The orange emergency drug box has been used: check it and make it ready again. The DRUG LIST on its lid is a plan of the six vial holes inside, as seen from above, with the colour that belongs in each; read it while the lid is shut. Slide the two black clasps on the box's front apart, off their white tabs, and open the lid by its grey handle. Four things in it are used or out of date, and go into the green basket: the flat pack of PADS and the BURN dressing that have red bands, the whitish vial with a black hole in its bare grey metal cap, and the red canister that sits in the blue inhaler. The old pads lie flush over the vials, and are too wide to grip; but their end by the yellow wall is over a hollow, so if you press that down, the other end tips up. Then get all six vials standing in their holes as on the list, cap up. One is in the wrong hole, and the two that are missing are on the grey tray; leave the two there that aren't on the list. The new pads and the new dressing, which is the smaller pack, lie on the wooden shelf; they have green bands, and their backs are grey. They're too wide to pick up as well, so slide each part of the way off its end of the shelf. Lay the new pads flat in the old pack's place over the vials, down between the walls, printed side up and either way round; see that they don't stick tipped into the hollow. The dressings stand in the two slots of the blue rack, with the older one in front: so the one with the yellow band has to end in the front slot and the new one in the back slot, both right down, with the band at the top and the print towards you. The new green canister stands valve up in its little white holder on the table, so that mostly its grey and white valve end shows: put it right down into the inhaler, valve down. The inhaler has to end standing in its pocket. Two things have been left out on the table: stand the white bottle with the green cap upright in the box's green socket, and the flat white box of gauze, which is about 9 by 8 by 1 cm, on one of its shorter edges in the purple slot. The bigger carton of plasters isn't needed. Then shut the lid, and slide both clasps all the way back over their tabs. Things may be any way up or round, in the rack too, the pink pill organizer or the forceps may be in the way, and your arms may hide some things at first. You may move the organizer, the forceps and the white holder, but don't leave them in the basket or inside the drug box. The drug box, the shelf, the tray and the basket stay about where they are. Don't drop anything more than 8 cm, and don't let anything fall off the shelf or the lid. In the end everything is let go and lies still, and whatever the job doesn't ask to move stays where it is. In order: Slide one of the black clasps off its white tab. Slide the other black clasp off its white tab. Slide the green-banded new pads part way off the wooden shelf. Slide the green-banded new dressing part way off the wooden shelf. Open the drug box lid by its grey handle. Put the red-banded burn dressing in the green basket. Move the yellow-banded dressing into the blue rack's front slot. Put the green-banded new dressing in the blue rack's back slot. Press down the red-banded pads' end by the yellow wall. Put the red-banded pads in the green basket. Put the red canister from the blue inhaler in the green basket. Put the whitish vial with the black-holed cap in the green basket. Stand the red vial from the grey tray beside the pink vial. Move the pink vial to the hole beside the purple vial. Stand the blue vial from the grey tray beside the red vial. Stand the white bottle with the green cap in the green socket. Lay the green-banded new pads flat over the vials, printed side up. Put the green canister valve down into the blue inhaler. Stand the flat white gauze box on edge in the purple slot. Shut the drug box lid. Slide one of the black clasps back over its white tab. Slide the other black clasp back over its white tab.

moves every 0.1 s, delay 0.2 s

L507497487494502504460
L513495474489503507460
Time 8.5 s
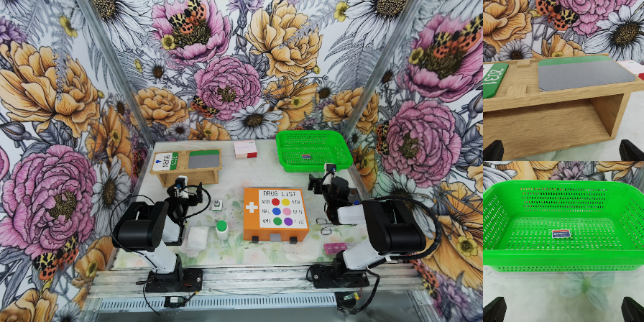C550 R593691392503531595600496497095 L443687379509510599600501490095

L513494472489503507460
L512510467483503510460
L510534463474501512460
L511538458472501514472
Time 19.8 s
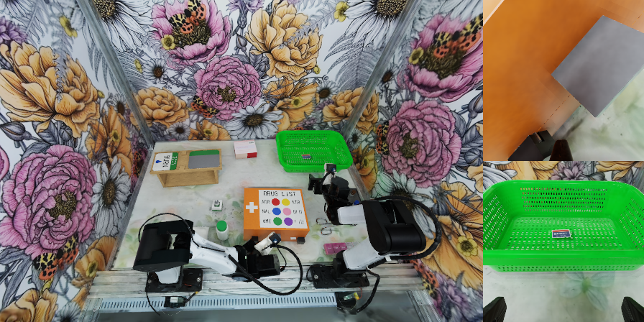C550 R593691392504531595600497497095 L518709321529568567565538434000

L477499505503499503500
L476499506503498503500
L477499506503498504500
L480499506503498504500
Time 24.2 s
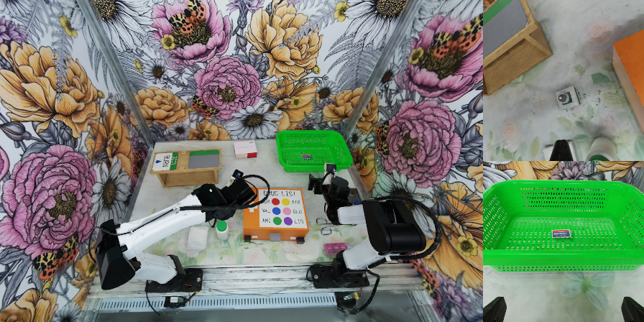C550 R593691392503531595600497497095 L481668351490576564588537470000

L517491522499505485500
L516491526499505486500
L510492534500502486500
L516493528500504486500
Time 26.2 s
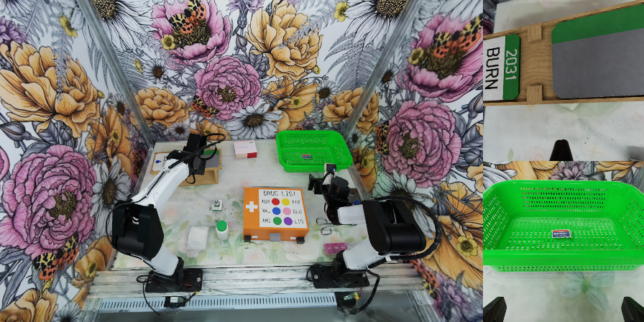C550 R593691392504531595600497497095 L444672390473579555596528506000

L508494539508503489500
L506492540509503489500
L498493546509500489500
L504493539509502490500
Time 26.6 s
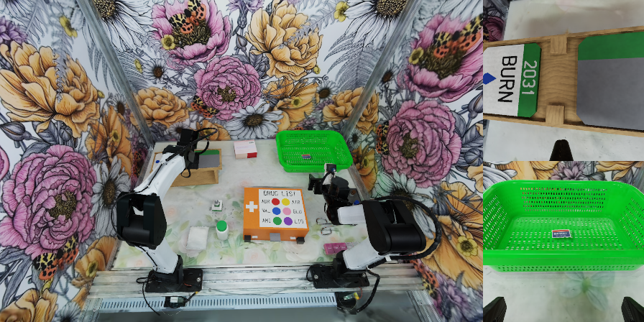C550 R593691392504531595600497497095 L435673396469579554595527515000

L507495537509503490500
L510496534509503490500
L508496537510503490500
L509497536510503490500
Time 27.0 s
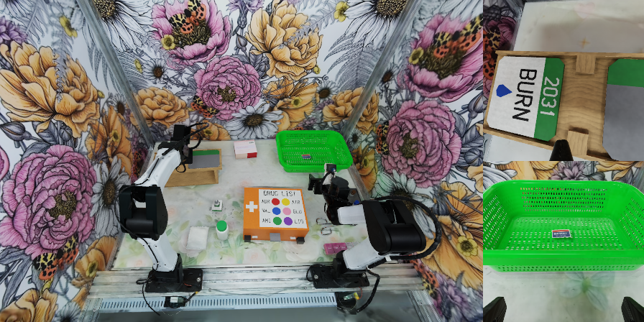C550 R593691392504531595600497497095 L427674402466578552594526522000

L516500530509505490500
L522501527509506490500
L526501525509507490500
L526504523508508490500
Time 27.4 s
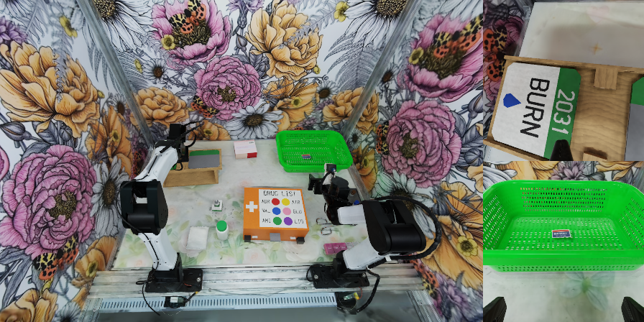C550 R593691392503531595600497497095 L423676405463577552593526526000

L526508521507508491500
L526512520506508491500
L526512520506508491500
L526509520506508491500
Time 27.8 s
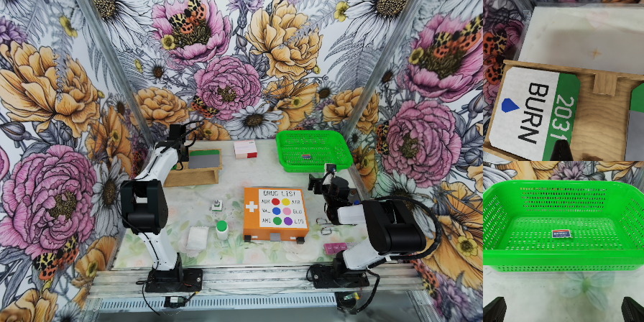C550 R593691392504531595600497497095 L423677406464577553593525527000

L526505520506508491500
L526502520506508491500
L526502519506508491500
L526502519506508491500
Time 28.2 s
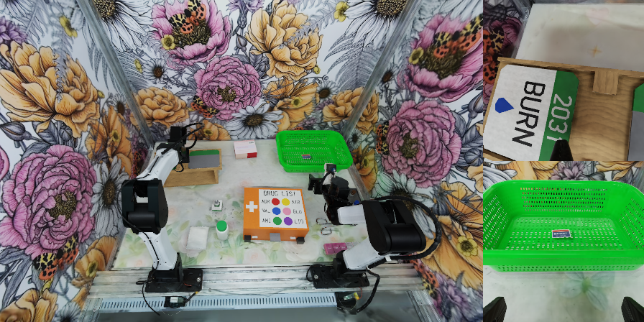C550 R593691392504531595600497497095 L423679406464576553593525527000

L526502519506508491500
L524502516505507491500
L519500512504506492500
L516498508503505494500
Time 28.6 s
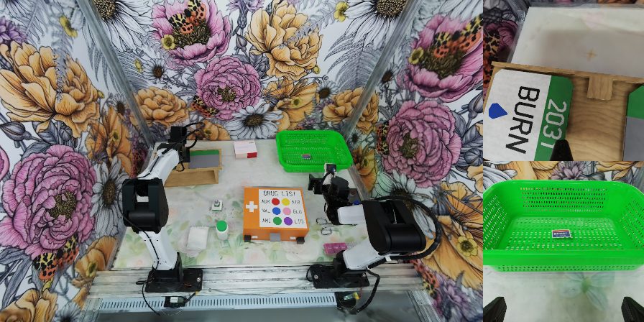C550 R593691392504531595600497497095 L424680408467576556594522526000

L512497505502503496500
L507498503
L502498501
L499497501
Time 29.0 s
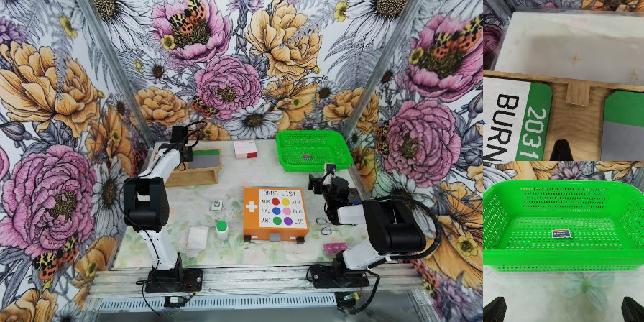C550 R593691392504531595600497497095 L428680410473576559596516522000

L498497501
L498497501
L498499499
L498501498
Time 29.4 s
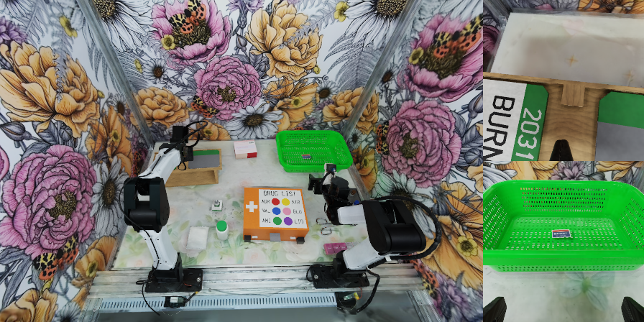C550 R593691392504531595600497497095 L429679411474576560596516522000

L498501498
L498501498
L498501498
L498501498
L498501499
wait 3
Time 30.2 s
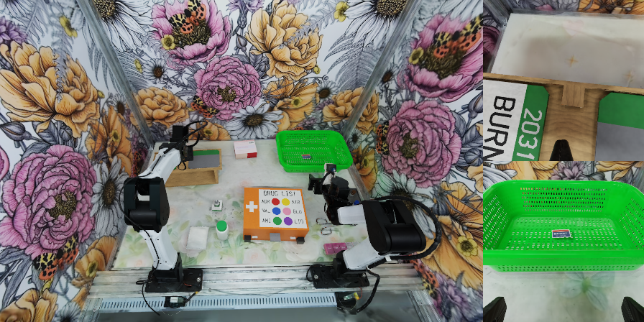C550 R593691392504531595600497497095 L429679411474576559596516522000

hold
L501503500
L501506499
L501507499
L501510499
L501513498
L501514498
L502514499
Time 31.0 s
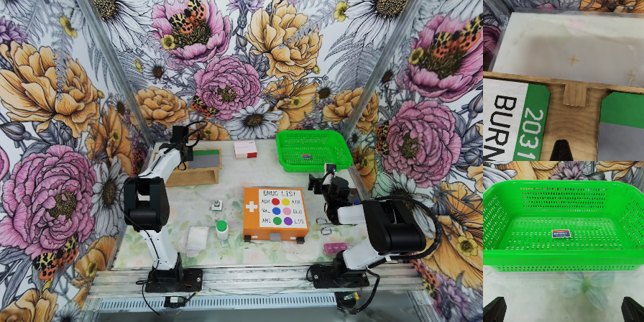C550 R593691392504531595600497497095 L428680410473576559596517523000

L502513500
L502512500
L503512500
L503511500
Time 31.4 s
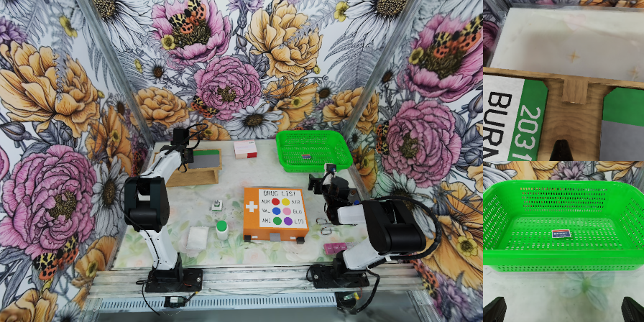C550 R593691392504531595600497497095 L428683410473577558596517523000

L503510500
L502510500
L503510500
L503511500
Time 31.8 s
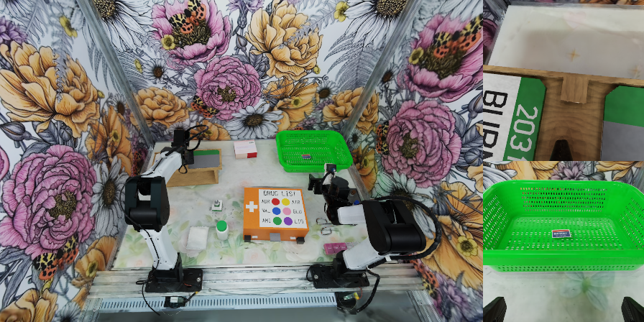C550 R593691392504531595600497497095 L428685410473576558596517523000

L503511499
L503511499
L505509499
L508507500
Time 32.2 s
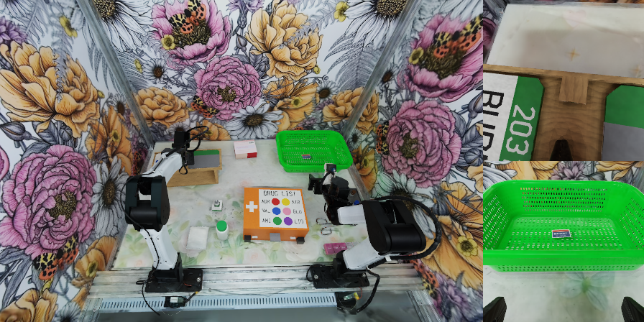C550 R593691392504531595600497497095 L428686410473576558596517523000

L511506500
L512506500
L509505500
L509505500
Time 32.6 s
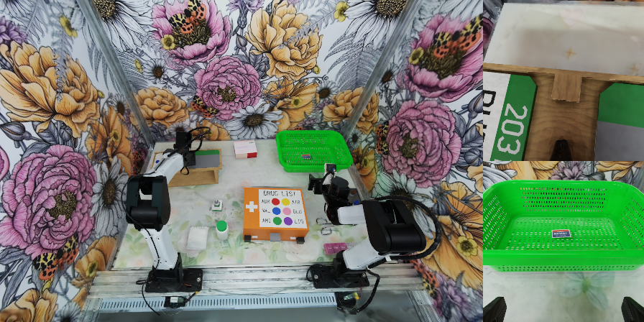C550 R593691392504531595600497497095 L431687410473576559596517523000

L510505500
L512505500
L513505500
L511505500
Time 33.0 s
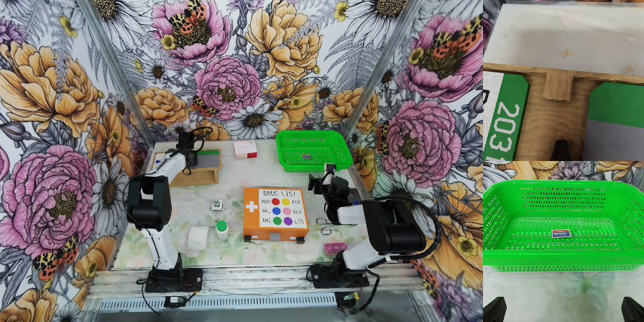C550 R593691392504531595600497497095 L432687410472576559596517523000

L511505500
L512505500
L514505500
L515505500
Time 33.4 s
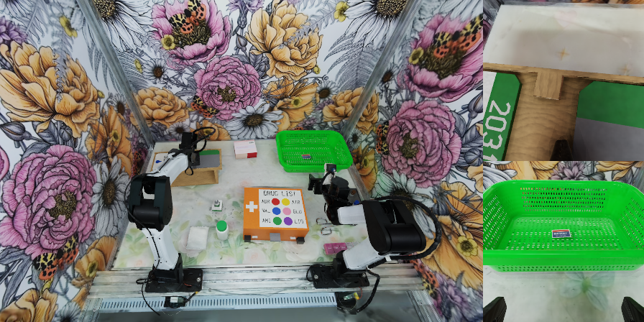C550 R593691392504531595600497497095 L435687411471575559596517524000

L512505499
L511505498
L511505498
L513505498
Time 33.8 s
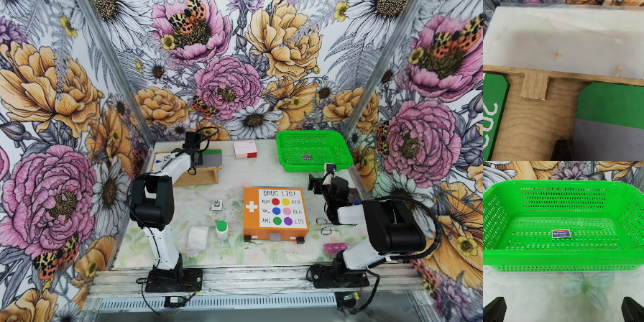C550 R593691392504531595600497497095 L437687411472575560596517524000

L514505498
L512505498
L511505498
L511505498
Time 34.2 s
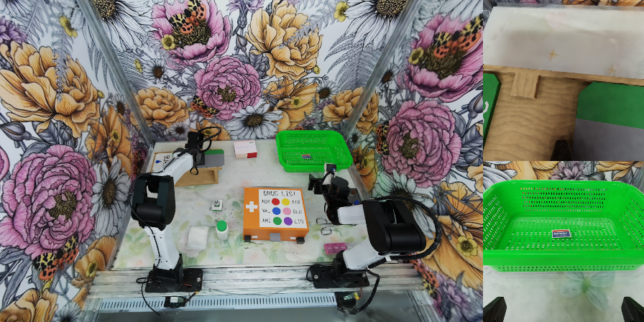C550 R593691392504531595600497497095 L440687412472575560596517523000

L512505498
L513505498
L511505498
L511505497
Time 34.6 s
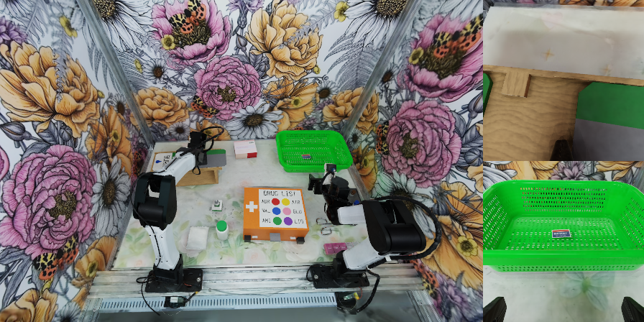C550 R593691392504531595600497497095 L443687412472575560596517523000

L511505497
L512505498
L513505498
L511505498
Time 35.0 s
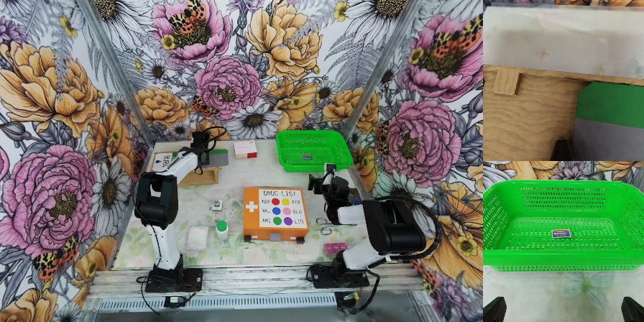C550 R593691392504531595600497497095 L445687412472575560596517523000

L508505497
L505505497
L503505497
L503505497
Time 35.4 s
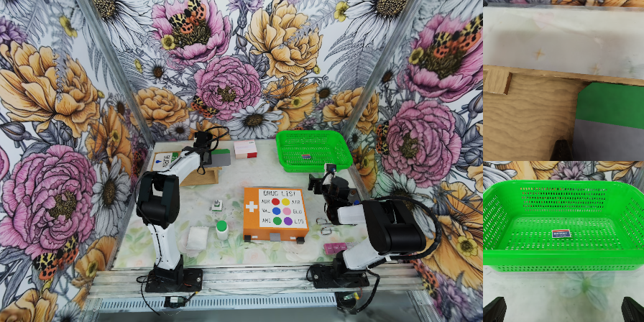C550 R593691392504531595600497497095 L447687412472575560596517524000

L503505497
L503505497
L503504497
L502504498
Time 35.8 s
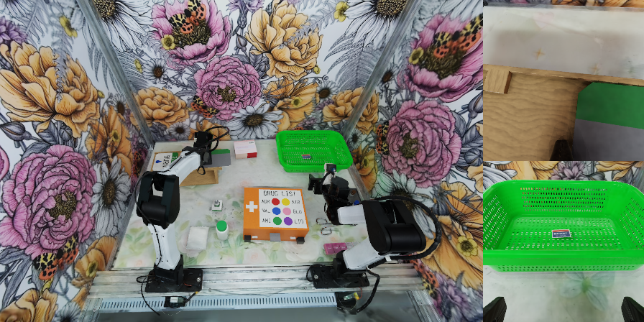C550 R593691392504531595600497497095 L447687412472575560596517524000

L502504498
L502504498
L502504498
L501504498
L501504498
L501503498
L501503498
L500500500500500500500
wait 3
L491500500
L482500500500501500500
L474500499
L469500498
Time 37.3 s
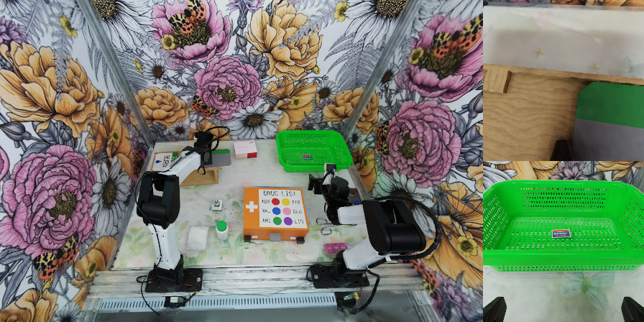C550 R593691392504531595600497497095 L448687412472575560596517523000

L461501496
L456501495
L455501493499500503500
L455501492498500504500
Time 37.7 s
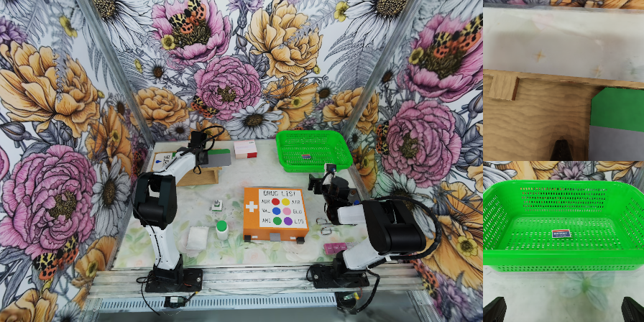C550 R593691392504531595600497497095 L442687413477575562597513521000

L455501491498499504500
L455501491498499504500
L455501489498498504500
L455501489498498504500
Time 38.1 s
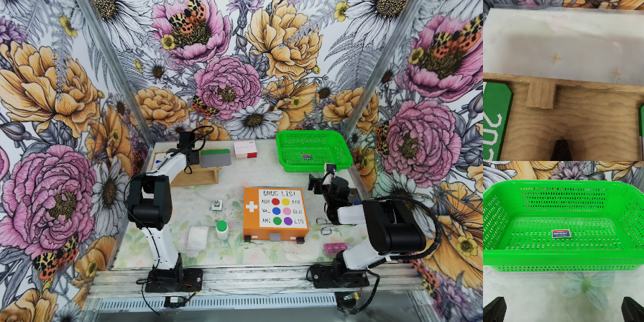C550 R593691392504531595600497497095 L432687413478575562597512520000

L456502488498498504500
L460502489498498505500
L464502489498498504500
L472502489497498504500
